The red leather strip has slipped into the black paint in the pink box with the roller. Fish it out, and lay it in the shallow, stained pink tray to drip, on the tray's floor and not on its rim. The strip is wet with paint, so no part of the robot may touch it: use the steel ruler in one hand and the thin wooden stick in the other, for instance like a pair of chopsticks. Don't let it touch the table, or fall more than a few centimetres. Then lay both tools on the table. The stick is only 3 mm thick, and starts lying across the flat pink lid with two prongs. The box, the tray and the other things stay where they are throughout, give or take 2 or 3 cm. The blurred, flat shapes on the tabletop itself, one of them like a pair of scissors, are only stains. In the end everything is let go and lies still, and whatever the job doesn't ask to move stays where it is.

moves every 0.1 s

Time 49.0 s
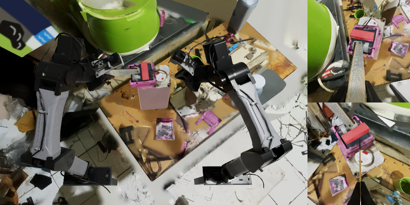C569 R519686348434569530542501591002 L463674344551576540535525410026

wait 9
L503501501499501499490
L505504502
L505504502498502499490
L507506503498502500490
L509507503497503500490
L509507503497503500490
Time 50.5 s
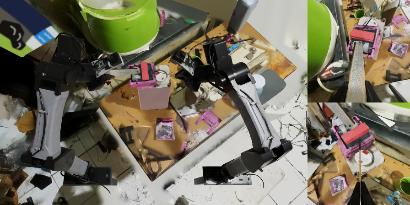C569 R519686348434569530542501591002 L463675344551576540535524409026

L507507504497503500490
L506505503
L505504502
L504504501
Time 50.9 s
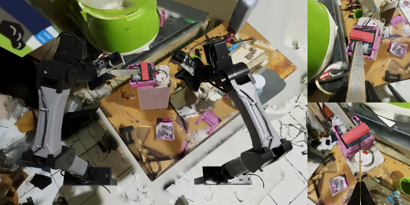C569 R519686348434569530542501591002 L464675345552576539535523409026

L504504501
L504504501
L504504501
L504504501
L504504501
L503503501
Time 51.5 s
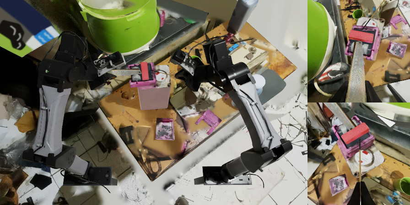C569 R519686348434569530542501591002 L464676345552576538534522408026

L502502500
hold
hold
R499500500 L502503499501500498490
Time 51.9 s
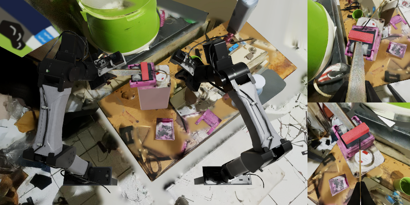C569 R519686348434569530542501591002 L465676345552577537534522408026

R497501500 L504504499501500497490
R496501501 L505508498502499493490
R496501501 L504510497502499490490
R497501502 L503511497503498488490
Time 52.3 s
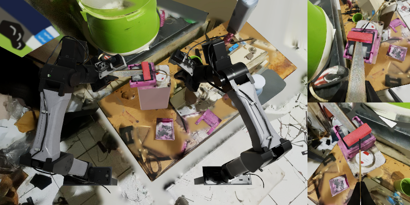C569 R519687348434569529541501591002 L466678345557572539535522409026

R497500502 L502511499503497487490
R498500502 L502511500502497486490
R499499502 L502511501502497486490
R500499502 L503511501502497486490
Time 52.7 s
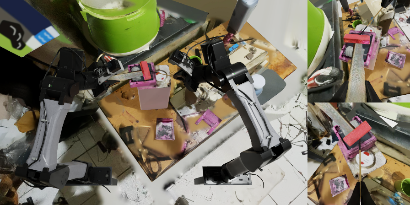C569 R518687348434569529541501591002 L467682343565564542539519410026

R500499502 L503510502503497487490
R500499502 L501506502502498490490
R499499502 L501505502502498490490
R500499502 L501505503502498490490
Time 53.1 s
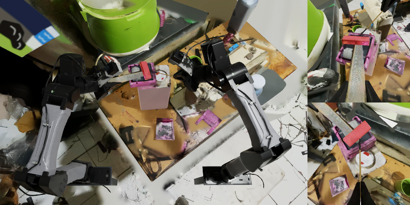C569 R518687348434569529541501591002 L468685343571557543541516410026

L501505501503497490490
L501504501503497491490
L500503502503497492490
L499501502502498494490
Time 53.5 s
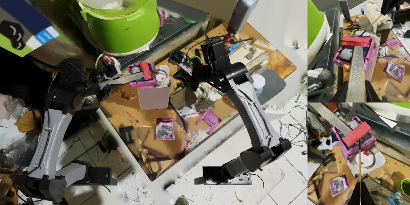C569 R518687348434569529541501591002 L469688343574551544544514411026

L498499502502498496490
L497498501502498497490
L497497501502498497490
L497497501502498498490
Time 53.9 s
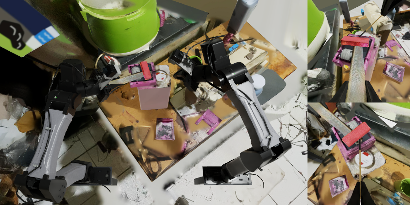C569 R518687349434569530541501591002 L469688343575550544544512411026

L497497501503498498490
L497497501503498498490
L497497501503498498490
L497497501503498498490
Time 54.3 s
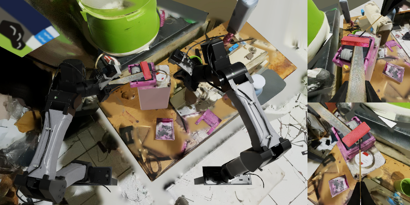C569 R518687349434569530542501591002 L469688343575550544544512411026

L497497501503499499490
L497497501503499499490
L497497501503499499490
L497497501503499499490
R501498500 L496497500503498497490
R502497500501500501499 L495498499504498494490
R505493500501500502499 L493500499504497490490
R509490500 L492500498504497487490
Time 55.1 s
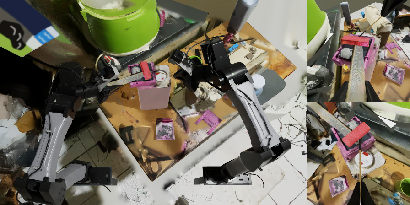C569 R518687349434569530542501591002 L468690343577545546546511412026

R512485500 L493499499504498485490
R515480500 L495499499504499485490
R513485497 L498497500503499489490
R512492494498497501499 L499495500503499490490
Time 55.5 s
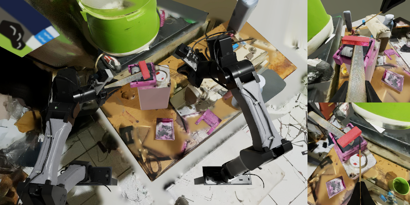C569 R521681351434567534544498590002 L467691343581535547548506412026

R511496492496496501499 L499493500503499491490
R511495493497496501499 L498492500504499491490
R510493493497496501499 L498491500504499492490
R507496491497496501499 L498490500504500494490
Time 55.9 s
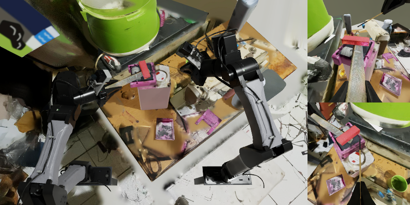C569 R524679351434567534544498590002 L467692343583530547549502413026

R506495491497496501499 L498488500505500495490
R507496492497496501499 L498487500505500495490
R508494493498496501499 L499487499505500495490
R507496493498497501499 L499486499505500496490
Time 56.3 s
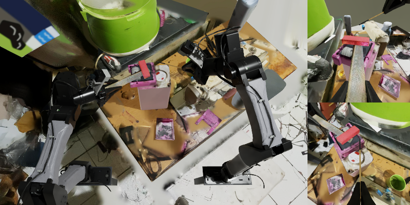C569 R525678352434567534544498590002 L467692343584528547549499413026

R505498491497497501499 L499486499506500496490
R503499491497496501499 L499486499506500497490
R503499492498496501499 L499487499507500498490
R503499493498497501499 L499487499507500498490
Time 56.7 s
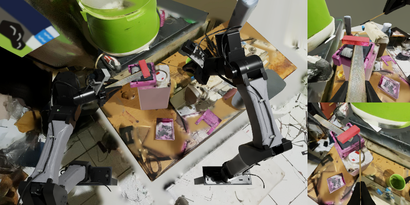C569 R525677351434567533543498590002 L467692343584527547549498413026

R503500493498497501499 L499487499507500498490
R503500493498497502499 L499488498506500498490
R503500493498497502499 L498488498506500498490
R503500493497497502499 L499488498506500498490
